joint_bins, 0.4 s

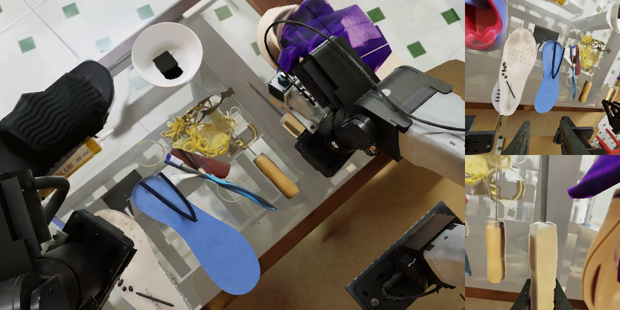R joints 0 72 43 -50 -3 -8, 229 -222 62, 19 5 -98, 14 -99 -2, 21. L joints -22 85 85 -75 12 -41, 270 85 204, 15 -28 -95, 28 -91 31, 32. Camera 153 4 746, 21 -17 -96, -64 -77 0

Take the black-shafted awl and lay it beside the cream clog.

129 129 130 126 127 128 29 128 128 128 128 128 129 87
